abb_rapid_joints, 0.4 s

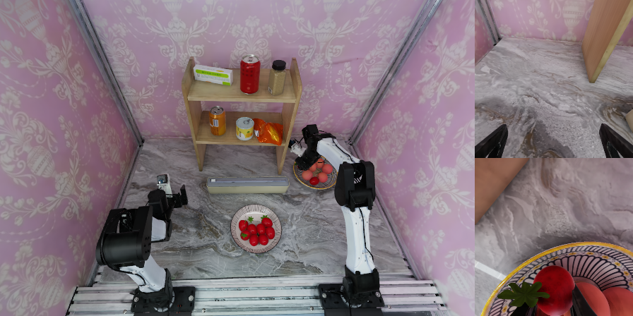R joints 6 138 118 -54 0 -33, 529 -251 44, 27 2 -96, 61 -77 15, 31. L joints 6 94 20 53 4 -2, 385 333 81, 93 3 -36, 5 -100 5, 94. Camera -135 73 885, 65 -1 -76, -2 -100 0
T_ROB_R: MoveAbsJ [6.5,137.7,117.5,-54.0,0.3,-33.4], vmax, fine, tool0;
T_ROB_R: g_MoveTo 31.4;
T_ROB_L: MoveAbsJ [5.6,94.2,19.6,53.3,4.0,-1.9], vmax, fine, tool0;
T_ROB_L: g_MoveTo 94.0;

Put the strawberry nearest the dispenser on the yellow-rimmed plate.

T_ROB_R: MoveAbsJ [6.1,138.4,117.5,-52.3,-0.2,-33.9], vmax, fine, tool0;
T_ROB_R: g_MoveTo 26.8;
